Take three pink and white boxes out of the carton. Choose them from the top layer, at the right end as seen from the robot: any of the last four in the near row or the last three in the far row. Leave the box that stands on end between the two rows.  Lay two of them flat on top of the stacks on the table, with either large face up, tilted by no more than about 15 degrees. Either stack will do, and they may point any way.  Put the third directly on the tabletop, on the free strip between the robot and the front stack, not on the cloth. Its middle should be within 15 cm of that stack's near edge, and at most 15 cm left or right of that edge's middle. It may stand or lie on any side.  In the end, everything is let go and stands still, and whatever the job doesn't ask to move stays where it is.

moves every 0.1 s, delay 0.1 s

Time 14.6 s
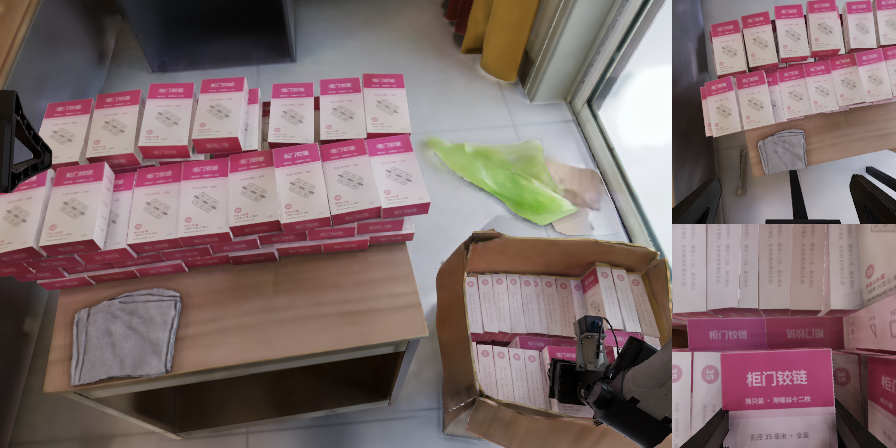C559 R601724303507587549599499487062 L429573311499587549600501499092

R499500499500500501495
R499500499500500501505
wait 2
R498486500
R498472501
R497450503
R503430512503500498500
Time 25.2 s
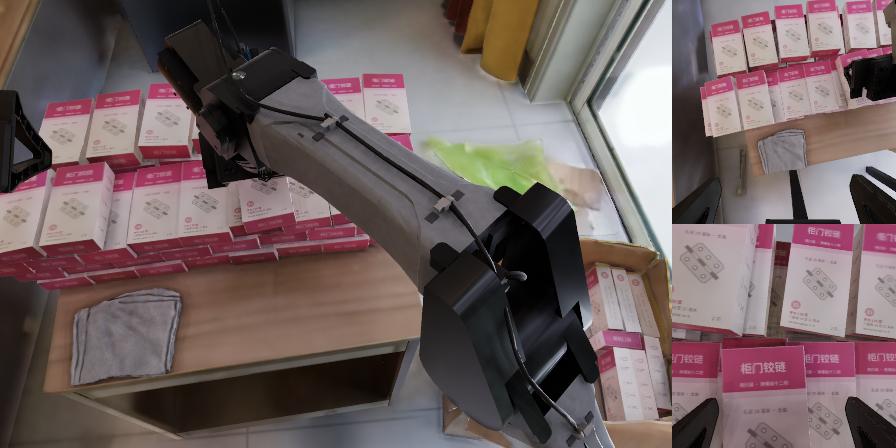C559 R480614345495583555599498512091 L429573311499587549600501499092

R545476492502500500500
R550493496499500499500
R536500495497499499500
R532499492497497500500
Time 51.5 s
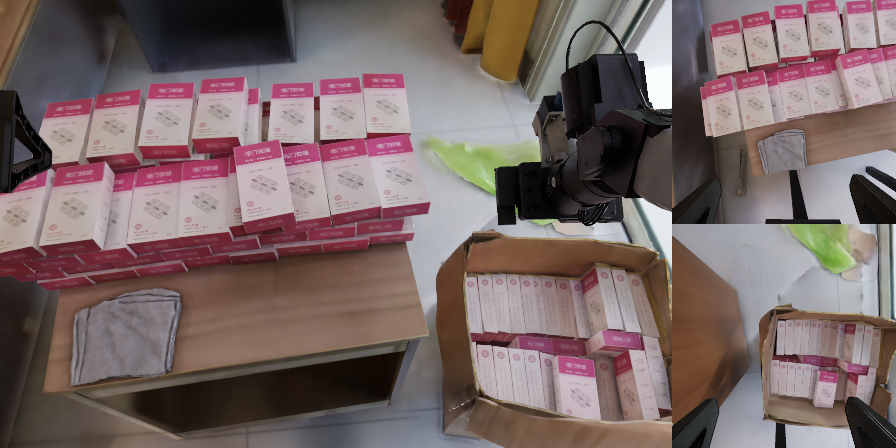C559 R567634331505593537600496496091 L429573311499587549600501499092

R518508486502500503500
R518511486503500503500
R521516483503501503500
R516511486502501503500
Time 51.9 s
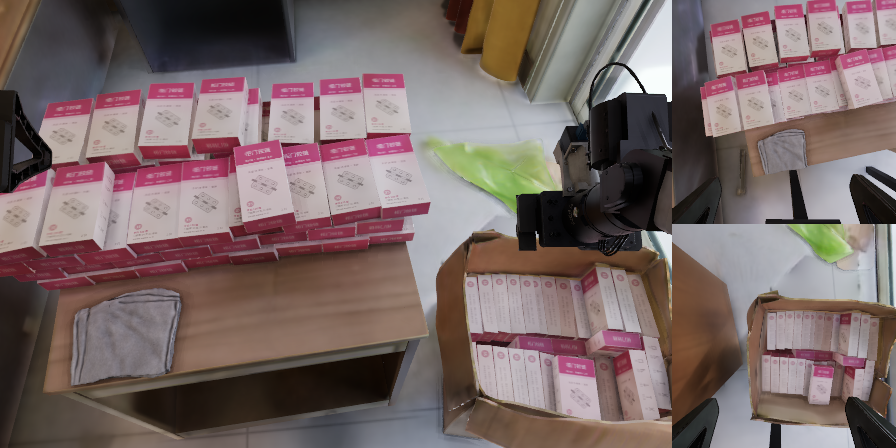C559 R574642326506593536600496493091 L429573311499587549600501499092

R515512486502501503500
R516514487503501503500
R520521482502501503500
R515516485501501503500
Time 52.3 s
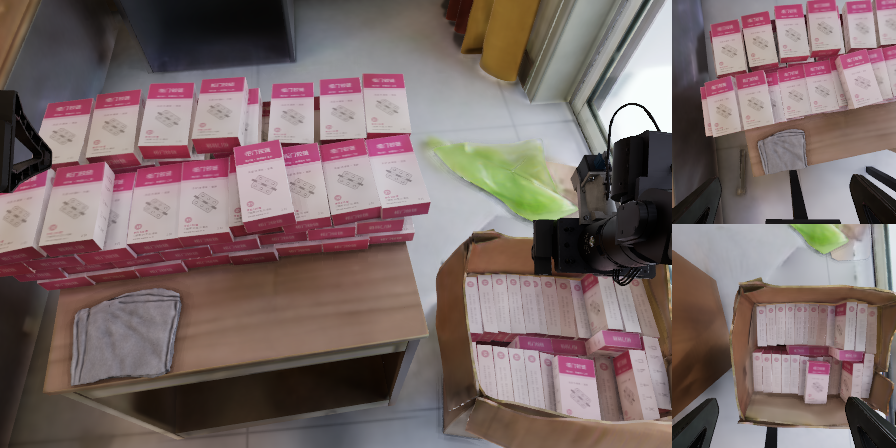C559 R581649321508593537599496490091 L429573311499587549600501499092

R513519485500500503500
R514524484500500503500
R518532479498501504500
R513526481497501504500
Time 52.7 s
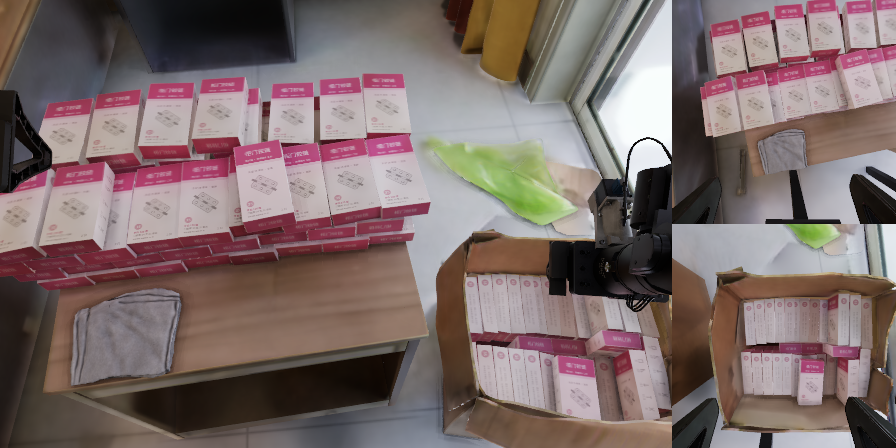C559 R586656317509592537599496487091 L429573311499587549600501499092

R512525483499500504500
R514526485500500503500
R517532480499501504500
R511526482498501504500
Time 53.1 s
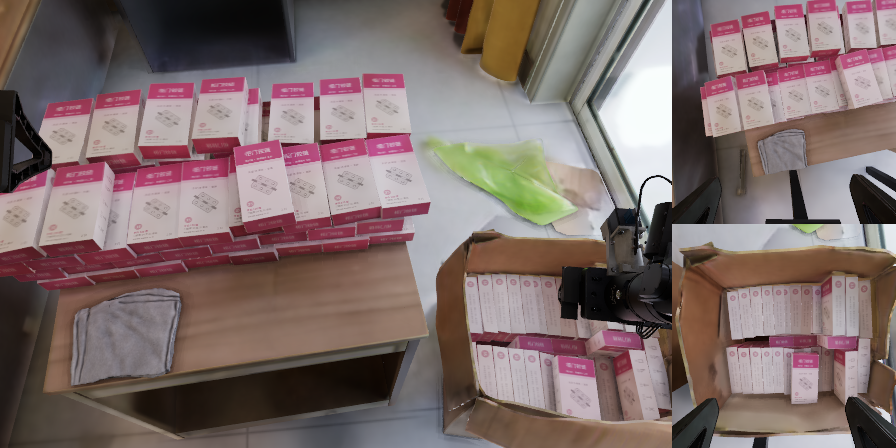C559 R592665312510593536599496484091 L429573311499587549600501499092

R509526485499500504500
R510529488500500503500
R513536484499501504500
R508529483499501504500
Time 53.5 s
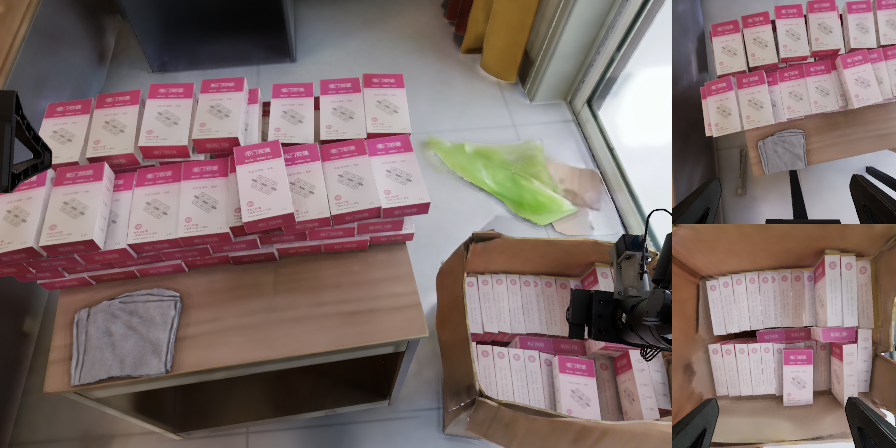C559 R597675308511594534598496481091 L429573311499587549600501499092

R507528487500500504500
R507530490501499503500
R508538488500499504500
R505529490500499504500
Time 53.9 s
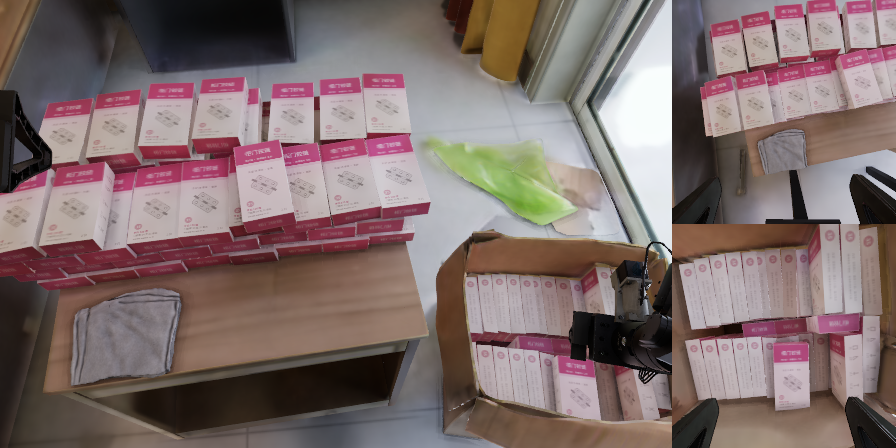C559 R600688302510594531598496479091 L429573311499587549600501499092

R505528495501499504500
R507527502504498502500
R508531502504499502500
R506528500503499503500
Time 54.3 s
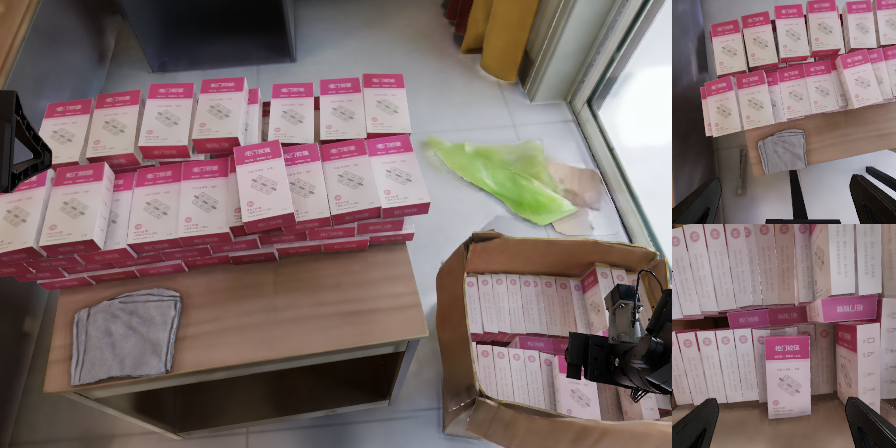C559 R602699299510595531598496479091 L429573311499587549600501499092

R505515504503499503500
R505511506503498502500
R505510509504498502500
R504512507504499502500
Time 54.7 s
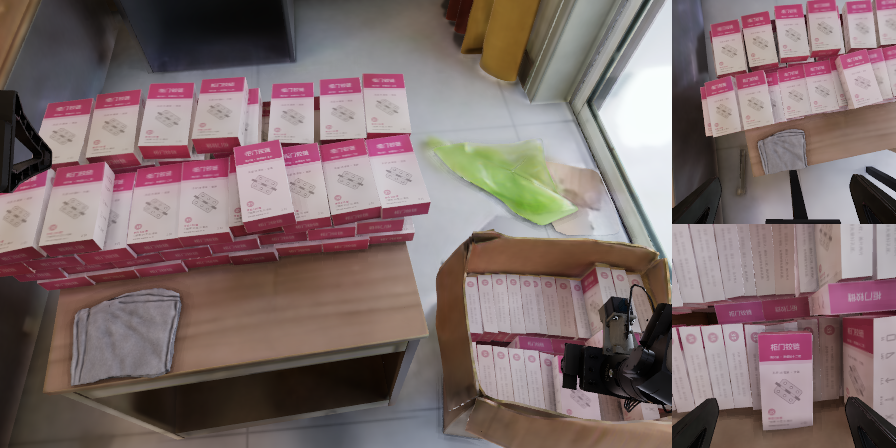C559 R603704299509595531598497480091 L429573311499587549600501499092

R503510505504499502500
R503508505504500502500
R503507506503500502500
R503507506503500502500
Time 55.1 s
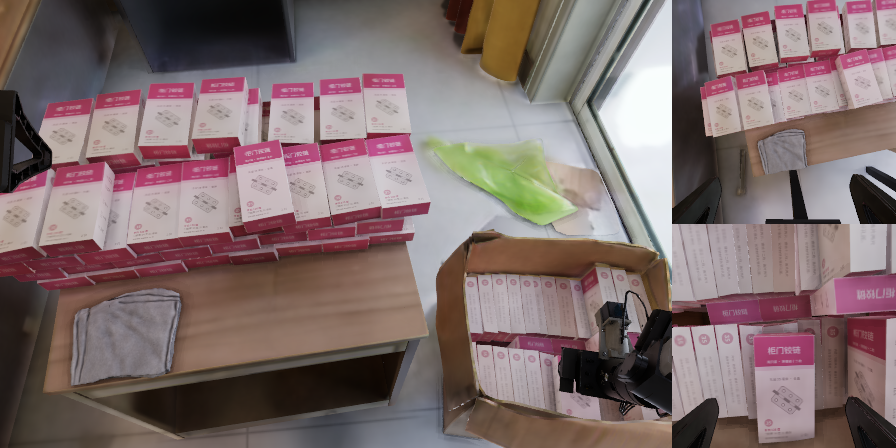C559 R603708298509595531598497480091 L429573311499587549600501499092

R504507506504500502500
R504506506504500502500
R503503505503499503500
R503500507503499502500
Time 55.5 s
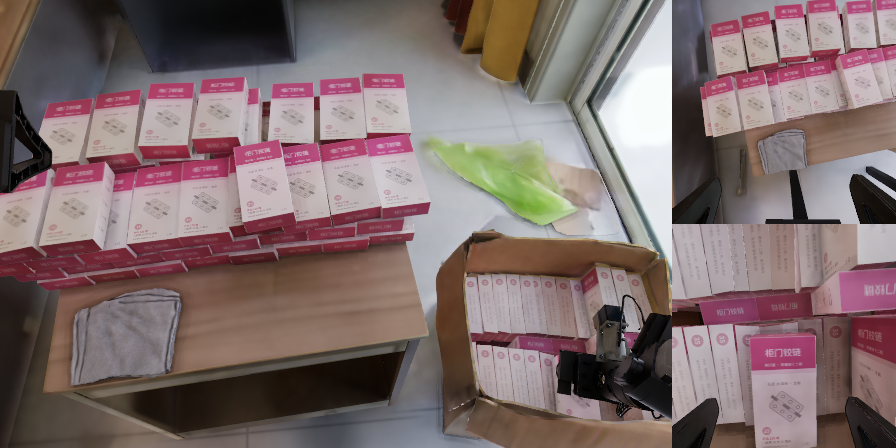C559 R603710298510595531598497480091 L429573311499587549600501499092

R503498507504499502500
R502498506503500503500
R501499505503500503500
R502498506503500502500
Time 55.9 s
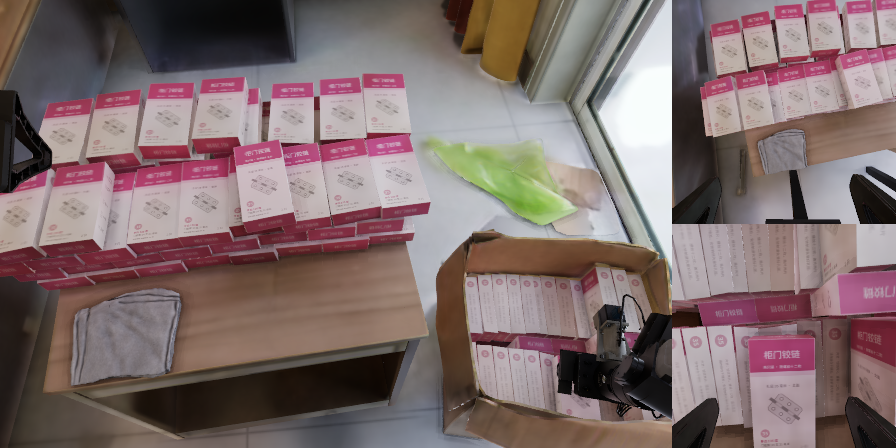C559 R604710299509594532598497480091 L429573311499587549600501499092

R501499504503500502500
R500499503
hold
hold
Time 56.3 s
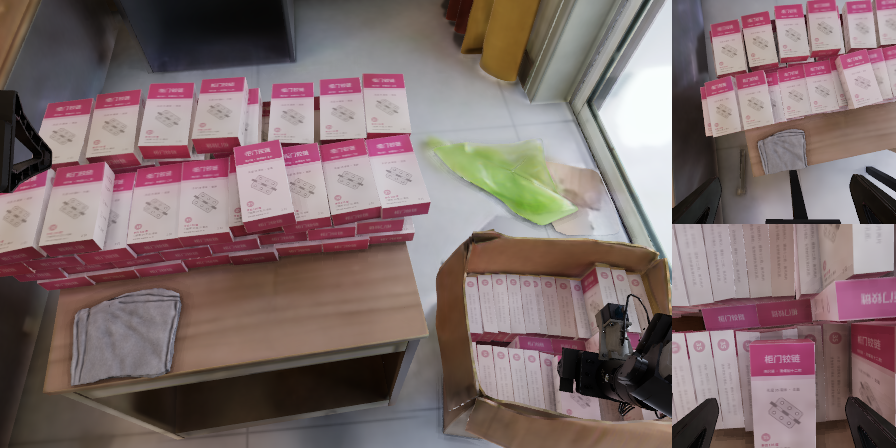C559 R604710299508594534598499480091 L429573311499587549600501499092

hold
hold
hold
R500512500500498500500
R500523499500497500500
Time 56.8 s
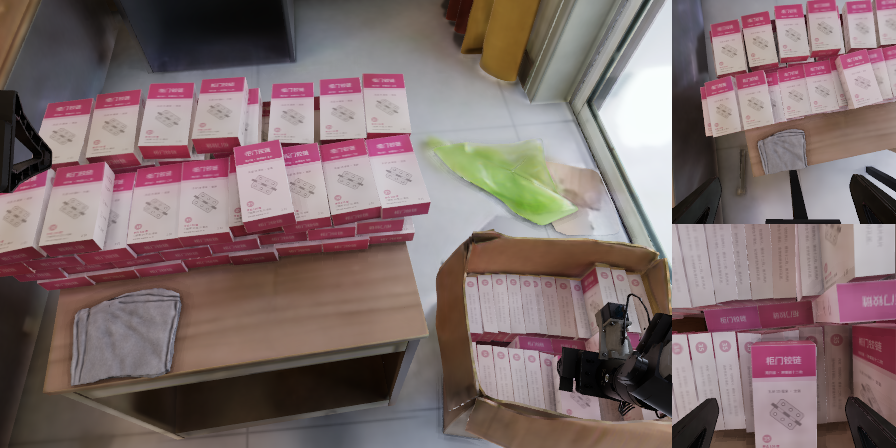C559 R604710300507594534598499481091 L429573311499587549600501499092

R498529497
R497527496
R498520499
R500516500
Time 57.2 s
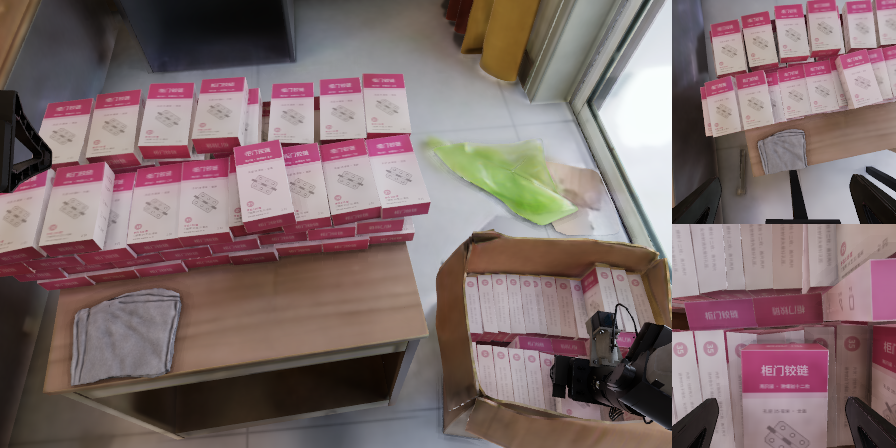C559 R603720299506594534598500483091 L429573311499587549600501499092

R500512500
R499511499
R499508499
R500506500
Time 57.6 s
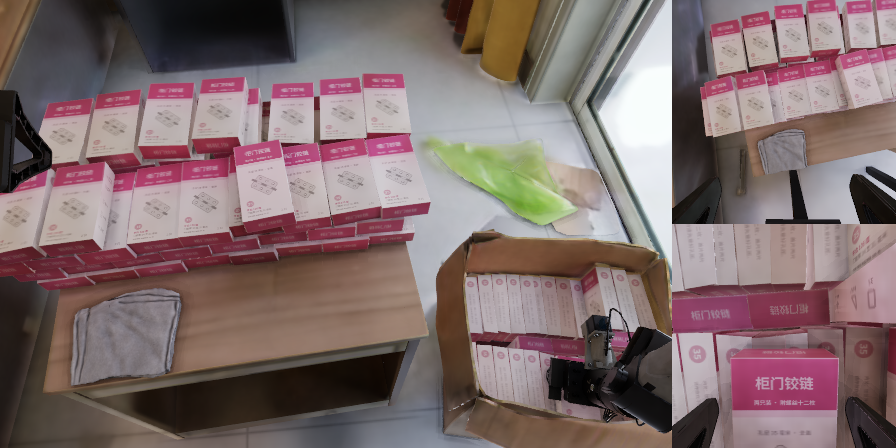C559 R604724299506594534599500483091 L429573311499587549600501499092

R500504500
R500503500
R499502499499500500495
R499501499499500500495
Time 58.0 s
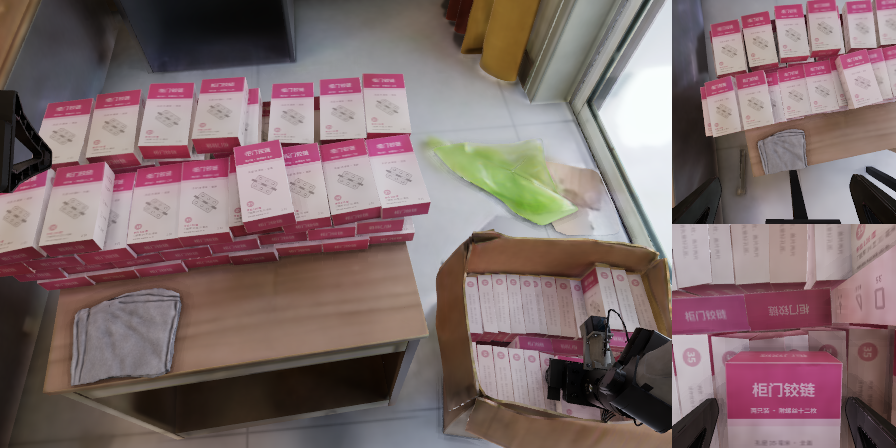C559 R604724300506594534599500483090 L429573311499587549600501499092

R499501499500500500490
R499501498499500500490
R498501498499500500490
R499501498499500500490
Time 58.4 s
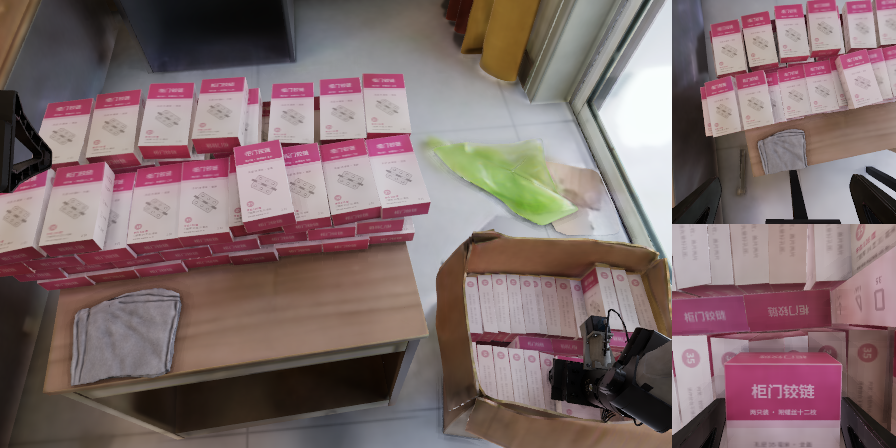C559 R604725300506594534599500483077 L429573311499587549600501499092

R499501498499500500490
R499501499500500500490
R499501499500500500490
R499500499500500500490
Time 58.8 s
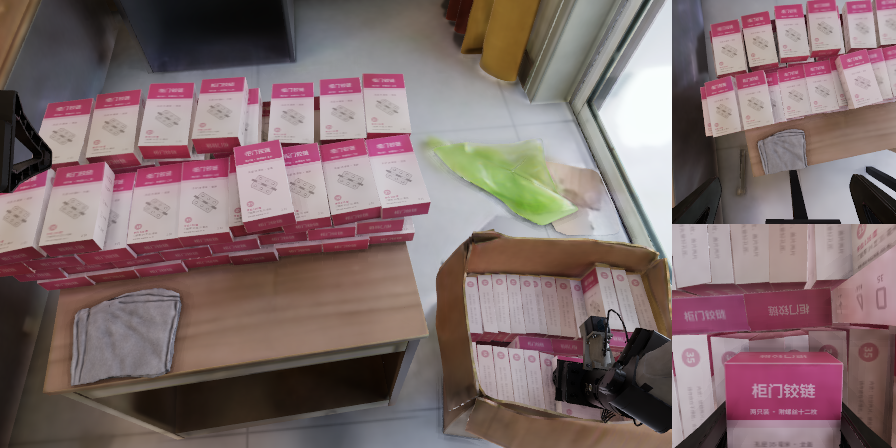C559 R604725300506594534599500483063 L429573311499587549600501499092

R499500499500500500490
R499500499500500500490
R499500499500500500490
R499500499500500500495
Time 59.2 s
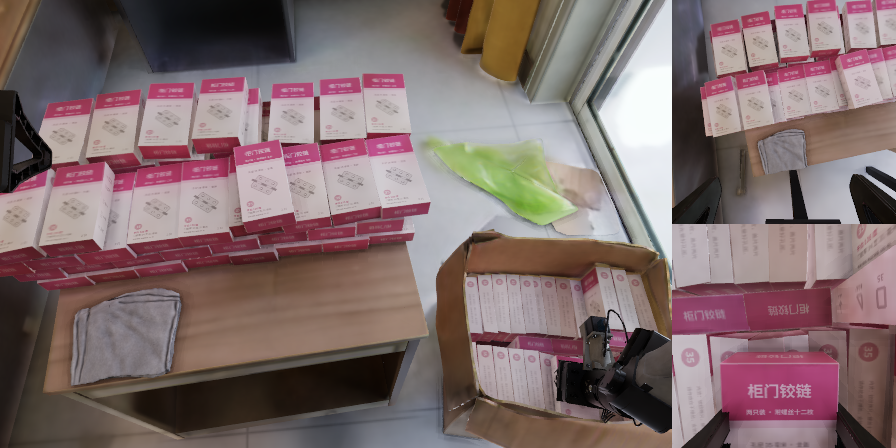C559 R604725299506594534599499483060 L429573311499587549600501499092

R500500499500500500495
R500488504500500500495
R499475508500500500505
R500455512
